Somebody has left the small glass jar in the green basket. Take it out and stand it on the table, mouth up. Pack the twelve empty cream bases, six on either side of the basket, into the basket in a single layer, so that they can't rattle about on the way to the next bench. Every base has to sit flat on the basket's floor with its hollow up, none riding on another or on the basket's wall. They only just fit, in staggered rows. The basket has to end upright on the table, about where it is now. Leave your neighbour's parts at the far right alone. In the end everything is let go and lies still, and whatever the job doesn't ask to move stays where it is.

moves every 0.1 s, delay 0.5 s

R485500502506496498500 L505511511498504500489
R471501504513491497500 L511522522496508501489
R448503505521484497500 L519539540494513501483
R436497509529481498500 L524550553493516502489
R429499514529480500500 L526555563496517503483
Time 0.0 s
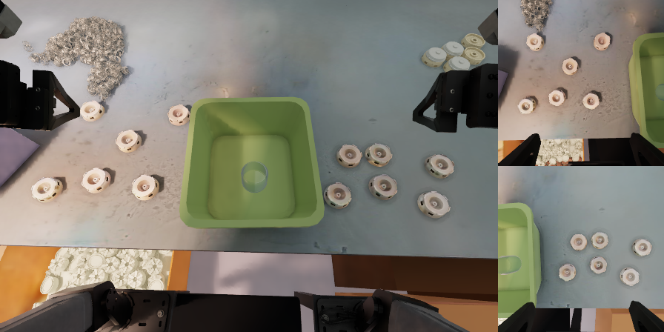C565 R570573301501587549600501497092 L426574305506587550600499490092

R428505520525480503500 L527555567498518503488
R429515523517482504500 L527555569501517504482
R430521523511484504500 L528555571503517504488
R430524522508485503500 L529554571506516503482
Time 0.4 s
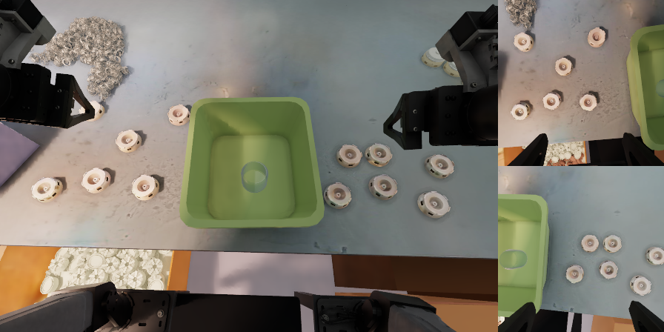C565 R555580299493582556599499515092 L431585313511591541598497480072

R430529522505486502500 L529552573508516503488
R434538520501489500500 L526549569509514502487
R437543518499491499500 L525547566509513502493
R453550516496495497500 L518542550506509502500
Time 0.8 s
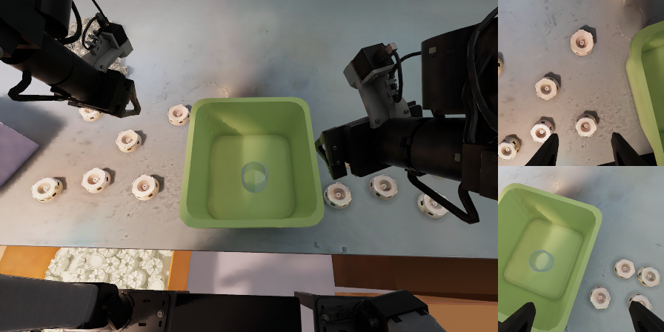C565 R531589301475575561591497541092 L440605331515594531593497464049

R468555513493498495500 L514538538503507501500
R485549511493501494500 L508528524501505501500
R492542508493502494500 L505522518501503501500
R496531506495502495500 L504511512
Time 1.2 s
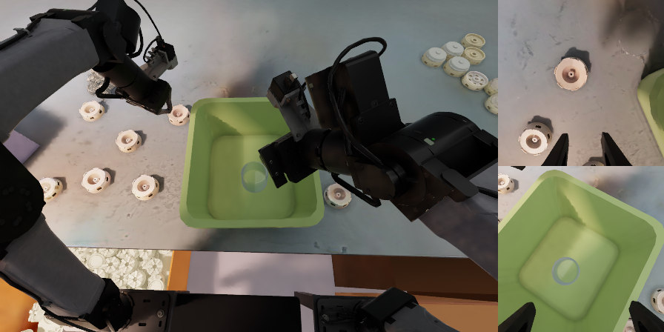C565 R509603304466578552582498557092 L448627348517594528587499451031

R497525504496501496500 L504504510
R497514504499501497500 L504499509
R497506504 L504499508
R497500504 L504499507
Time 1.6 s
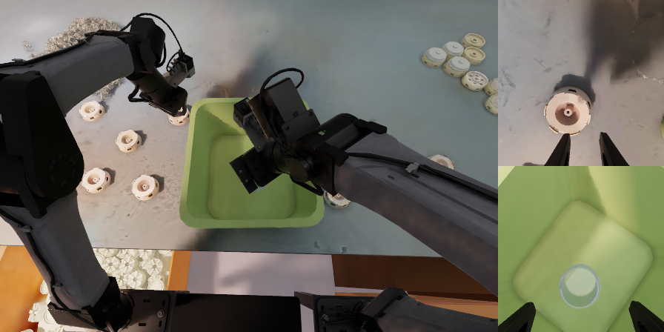C565 R503621306471586541580498560092 L451639355517595526585499448031

R497499504 L504500505
R497499503 L502501503
R497499503 L501502501
R498500503
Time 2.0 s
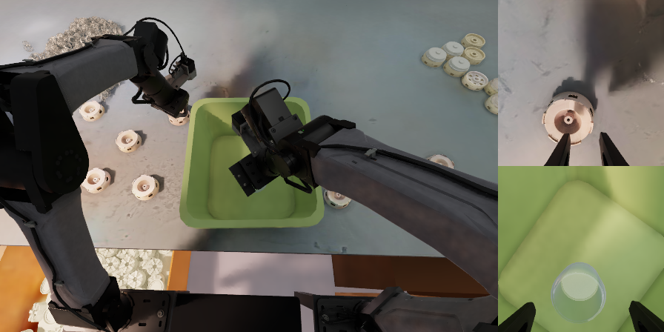C565 R503628306474589537580498560092 L451640356517595527585500447031

R499500503
R500500502
hold
hold
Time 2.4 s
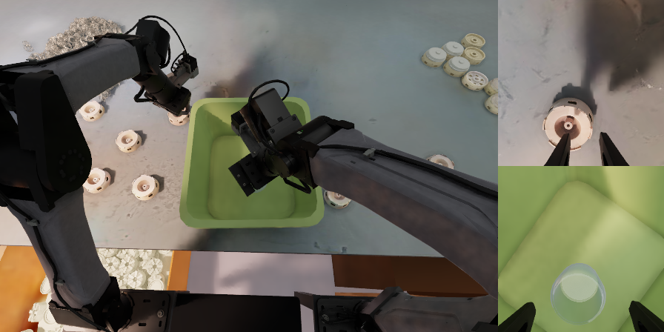C565 R502628306474589538580497560092 L452640358517594528584501446031

hold
R498508499498500499500 L497504500499500500500
R497517497496499497500 L495508501498499500500
R497523497494499496500 L495515500496499500500
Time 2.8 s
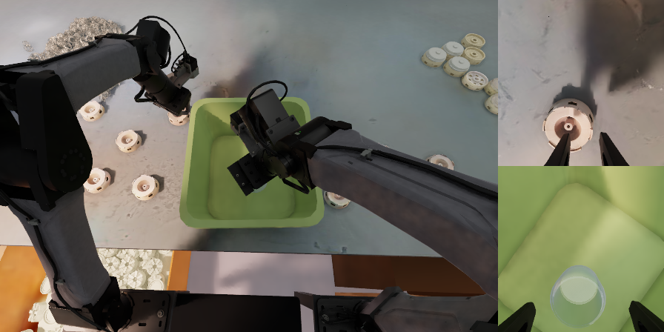C565 R502628307475589539580497559092 L452640358517594528584501446031

R498523498494499496500 L496519498495499500500
R498517500495499497500 L497518496495500500500
R498512502497500498500 L497514495496500500500
R497504503 L498508497
R497499503 L497503498
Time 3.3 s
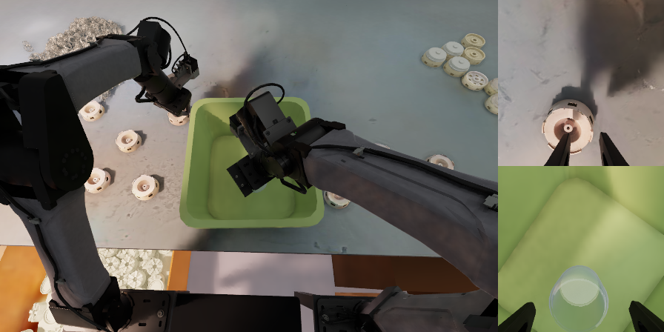C565 R502632306477591535580497560092 L452642358517595527584500446031

R497496503 L497502498
R497495503 L498502498
R497496503 L498502498
R498497501 L498502498
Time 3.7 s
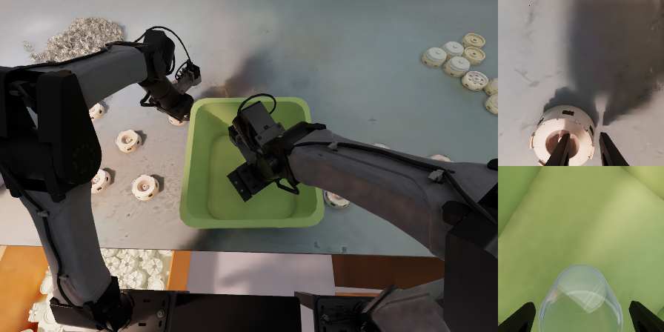C565 R502639305481594530580497560092 L452647357517596523584498446031

L498502498
L498502498
L498502498
L498502498
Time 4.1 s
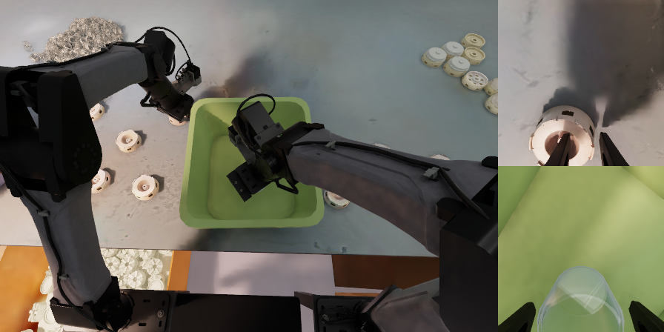C565 R502638306480593531580497560092 L452647357517596523584498446031

L498501498
L499501498
L500501498
L501501498
L501501498
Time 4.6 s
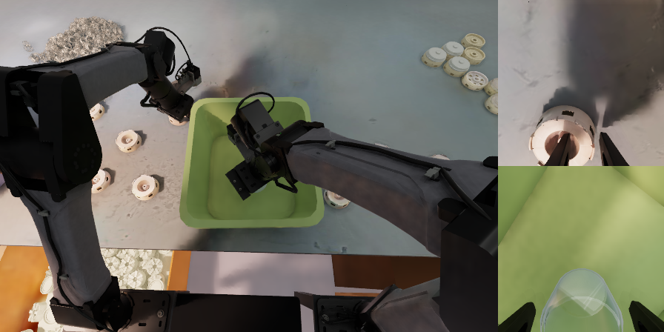C565 R502638306480593531580497560092 L451647357517596523584498446031

L501501498
L501501498
L501501498
L501501498
L501501498
R500500499499499500465 L501501498499500500479
R500500499499499500465 L501501498499500500479
R500500499499500500481 L500501498499500500489
R500500499499500500492 L501501498499500500491
R500500500499500500492 L501501499499500500491
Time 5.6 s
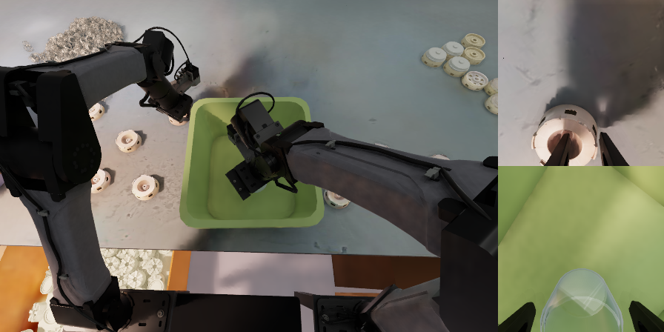C565 R502638306480593531580497560092 L451647357517596523584498446031

R500500500499500500492 L500501499499500500491
R499492501 L501494500501500500490
R498485503 L501487500502500499490
R497472505 L501476500505500499490
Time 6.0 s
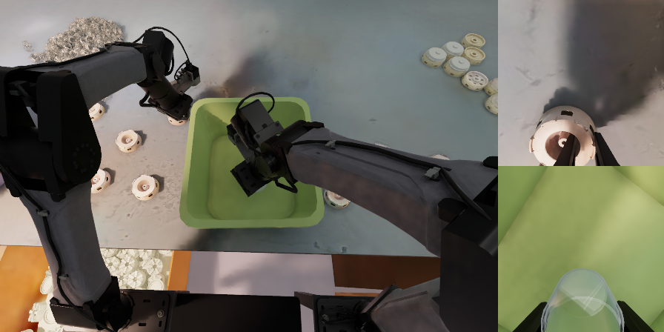C565 R502638306480593531580497560066 L451647357517596523584498446020

R496462505 L501465500507501499490
R498445502 L503448499511503499490
R500432498 L505432500515506499490
R509418500502502501490 L508413500520510499490
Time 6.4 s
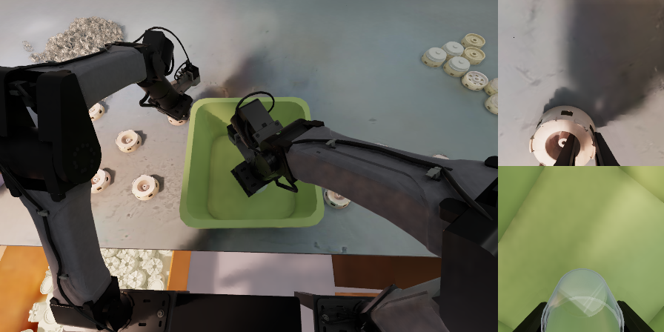C565 R502636306481594529580497560066 L451647357517596523584498446020

R517410502502505502490 L511404500523513499490
R539426517502511501490 L520407492523516499490
R558447531501517501490 L528414484522518500490
R573474542500520500490 L544432474517521500490
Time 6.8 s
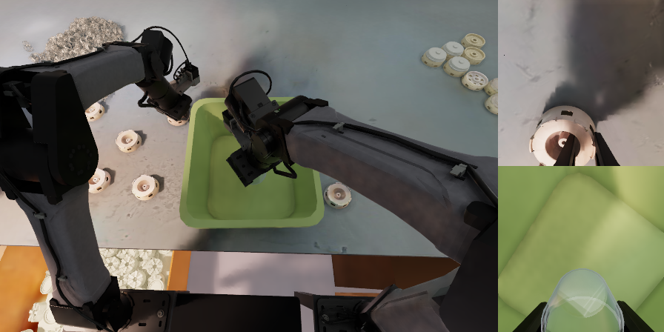C565 R500624309481594529580497560066 L451643356517595525583499445020

R573490548500519499490 L555445468514522500490
R565499552501517499490 L560461463510522500490
R561504557501515500490 L561472459507521500490
R561507558503515501490 L560477459506520499490
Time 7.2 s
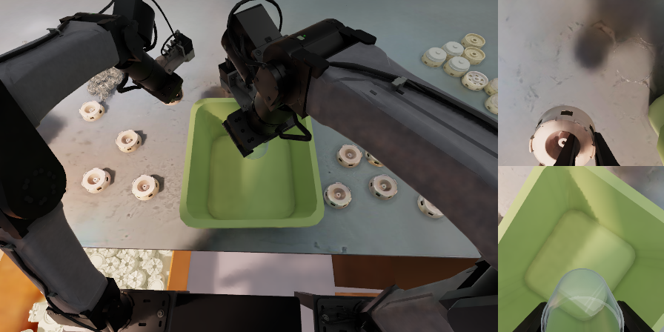C565 R506600316481592535585497553066 L454619356522589540576510436020

R561509559504515501490 L559478459506520499490
R557520557505515501490 L557483460505520499490
R553530558506515501490 L556488462504520499490
R549543557507515501490 L545507470499516501490
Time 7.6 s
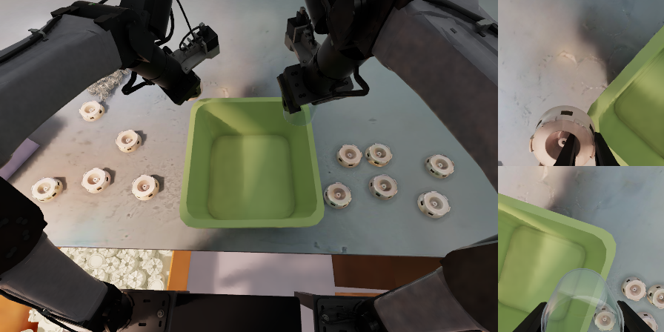C565 R529598332492592538595496529066 L473611345531586540559515421020

R548548559509516501490 L535525478495512503490
R541548554509513501490 L519546490490506506490
R535545549509509501490 L509562498487502508490
R523536538507505500490 L503556502489501507490
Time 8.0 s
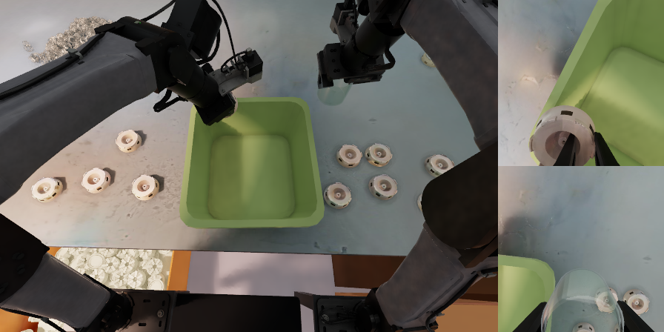C565 R551608350500593537600496509066 L495612331539587530537515408020

R514529529506503500490 L503542503492500505490
R507520522505501500490 L504526505496500503490
R505516518504501500490 L506518507498500501490
R505512516504501500490 L506510508500500500490
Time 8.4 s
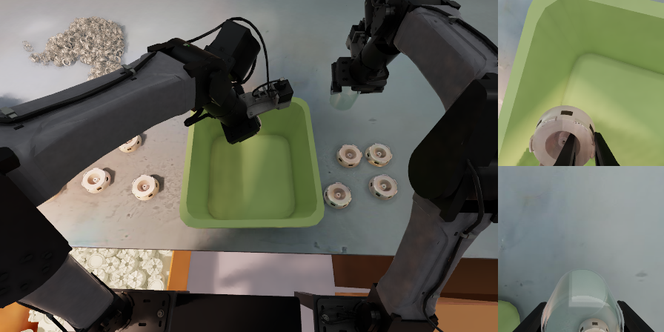C565 R562626359504594535600497498066 L501626326535592517530507405020

R505510515504501500490 L507507509501500500490
R504505514504501500490 L507499509
R504501514505501500490 L508494510503500498490
R504500512505501500523 L506494508503500498490
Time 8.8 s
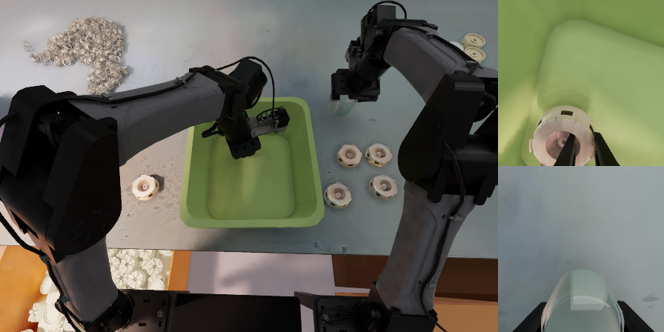C565 R564636363504594533600497496066 L499643324527596505529497405020

R504500510505501500523 L506494508503500498490
R504500510505501500516 L505494507503500498490
R504501509504501501500 L506494507503500498490
R504501506 L505494506503500498490
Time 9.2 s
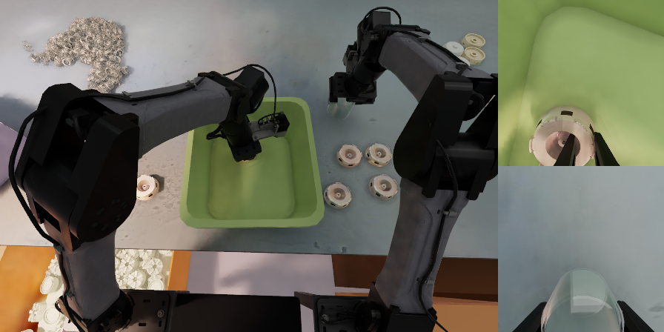C565 R564638364504594532600497496066 L499646324526597503530495405020

R504502503 L505494506503500498490
R503503501 L503495505
R501503500 L503495504
R499493499501500500500 L502496503
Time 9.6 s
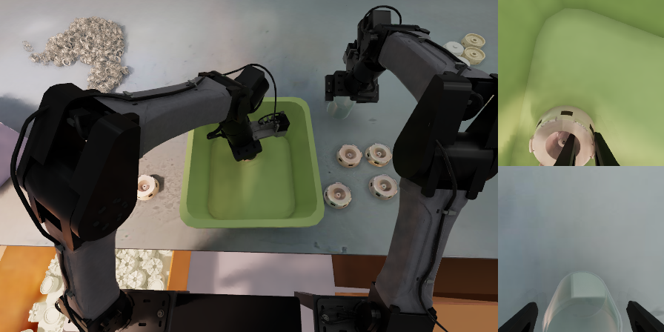C565 R564638366504594535600497496087 L500646324526597503530495405020

R498483498503500500500 L502496502
R499465498506499500500 L501497501
R499447497510499499500 L500497500
R507440477508487495500 L500498500
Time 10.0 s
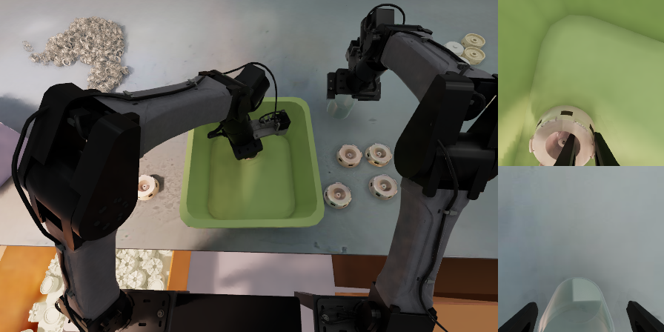C565 R566637367505593537600497495087 L500646325527596505529497404020

R515436458505475490500 L500498500
R523451441500464486488 L500498500
R527468434496458484488 L500498500
R524485428493454484477 L500498500
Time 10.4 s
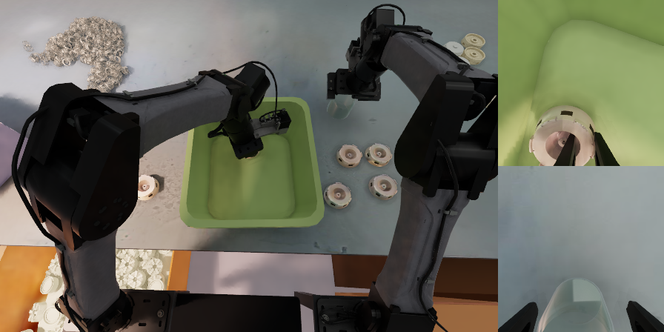C565 R566637367505593538600497495087 L501645326527596505529497404020

R521493426492451485483 L500498499
R517502430491453488474 L500498500
R515508436490455491483 L500498500
R508518454489464496478 L500498500
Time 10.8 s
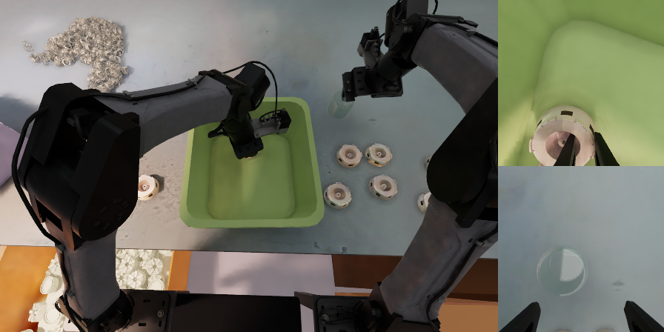C565 R574624352505592540598487517076 L501645326527596506529497404020

R502525466488472500487
R495524479490481503493 L500498500
R492528482489487504500
R490523484490491505500
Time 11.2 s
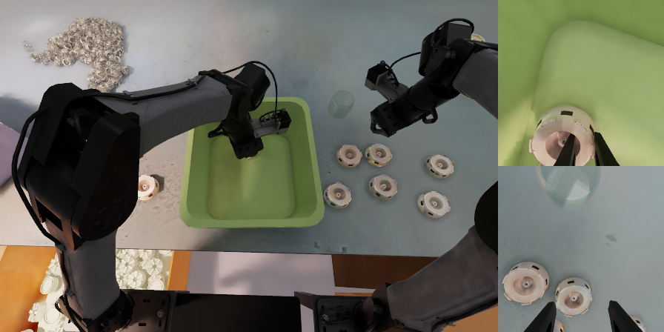C565 R585628328502596529580481557041 L501645326527596506529497404020

R491514486492494504500
R492505488495495503500
R492502489496496503500
R493502489496496503500
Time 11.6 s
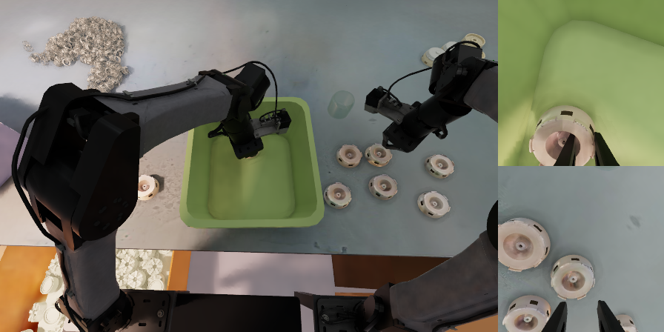C565 R587633325499597523570484570031 L501645326527596506529497404020

R492502489496496503500
R493502490496497503500
R494502490496498503500
R495502491497499502500
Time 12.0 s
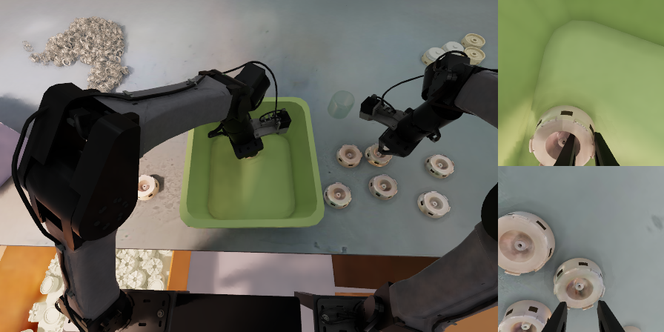C565 R587636324498598520569487572031 L501645326527596506529497404020

R497501493
R499500496
R500498500
R501497502
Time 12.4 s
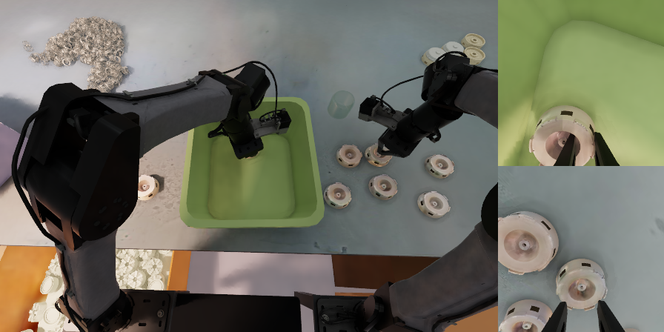C565 R586636323496598519567489574031 L501645326527596506529497404020

R501497502
R501497502
R501497502
R501497502
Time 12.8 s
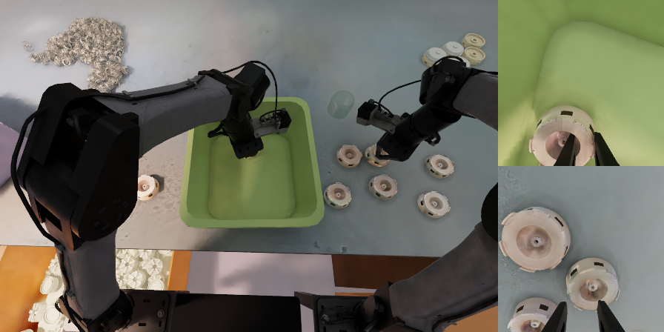C565 R585637321494599516566492574031 L501645326527596506529497404020

R501497502
R501497502
R501497502
R498502500500499500500 L500502500
R496506499498499500500 L500505501499500501490
R495513498496499501500 L500507503
R496519496494499502500 L501509505
R497523495493500502500 L501512505
R497526494492499502500 L500516504497500502490
R497521496494499502500 L499519503496500502490
R497515497496499501500 L498522503496499503490
R498511498497499501500 L497521501496499503490
R497511498497499501500 L496518501496499502490
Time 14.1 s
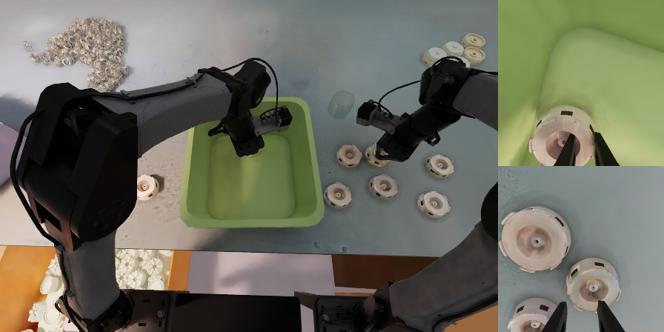C565 R584639321494599514566494574031 L502643328528596508529499404020

R498511498497499501500 L496517501496500502490
R497511498497499501500 L496518500496500503490
R498510498 L495519499496499503490
R499506499 L495520498495499503490
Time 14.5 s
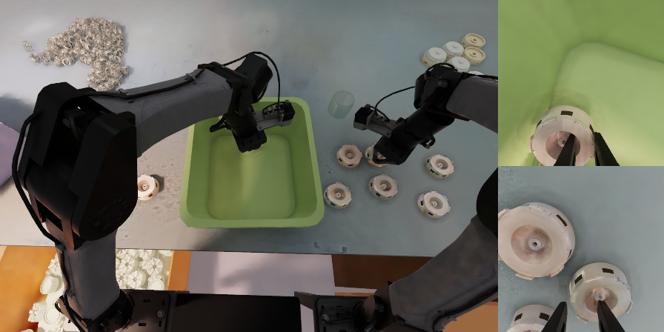C565 R584641320493599512567496575031 L503642330530595510529500404020

R499503500 L494521498495499503490
L494521498495500503490
L495519498496500503490
L496514498497500502490
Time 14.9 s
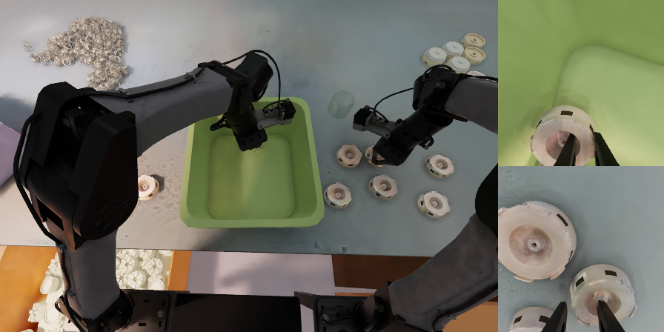C565 R584643319492599509567498575031 L504641330530595510529501404020

L498506499
L499501500
hold
hold
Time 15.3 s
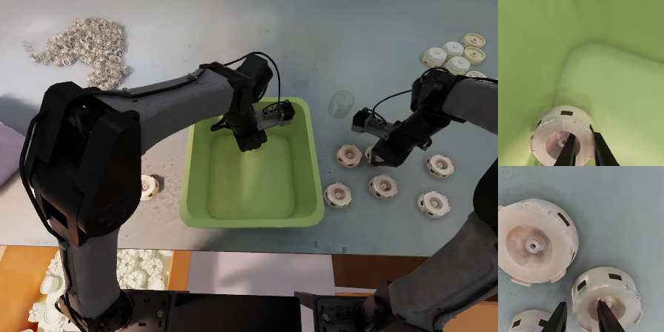C565 R584644319492599509566499575031 L503644330529595508530499405020

R499500501500500500479 L499501500500500500514
R499500501500500500479 L499501500500500500507
R500500501500500500488
R500500501500500500492
R500499501500500500492
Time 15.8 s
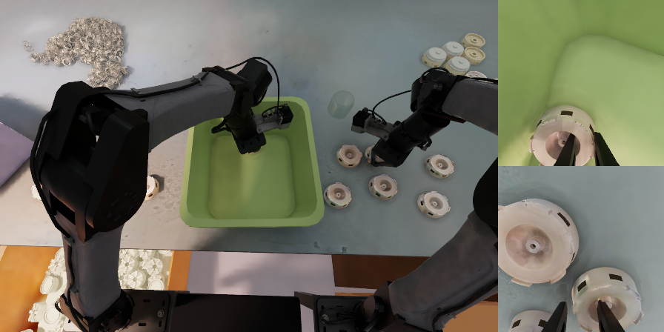C565 R584644319492599509566499575031 L503646330528596507530498405020

R500499501500500500492
hold
R500493501502500499490 L501495500501500500500
R500487501504500499490 L501490500502500499500
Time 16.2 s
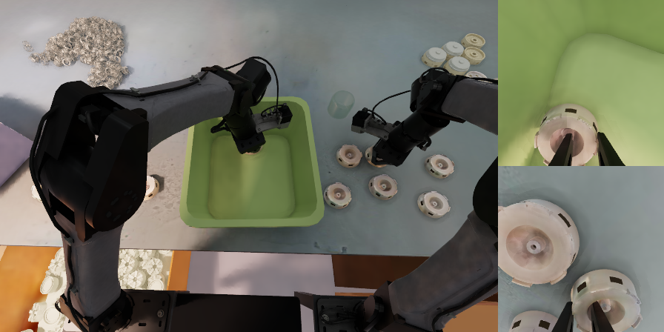C565 R584644319492599509566499575018 L502646330528596507530498405026

R499478501506500498490 L502481502504500498500
R497470502508500497490 L503471503506500497500
R488459502511498497490 L503454502509500495500
R481453501512496497490 L503437501513500493500
R469449500513493497490 L499414497517500490500
R460450499512492498490 L495403491519500489500
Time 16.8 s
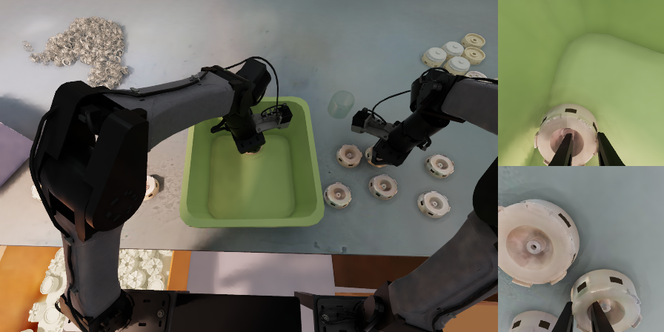C565 R584644319492599509566499575018 L502646330528596507530498405026

R453451496511491499490 L471413485518497492500
R452451495511491500490 L448428481515493495500
R452451494511492500490 L424456481510488499500
R453450494511493501490 L413474484507485502500
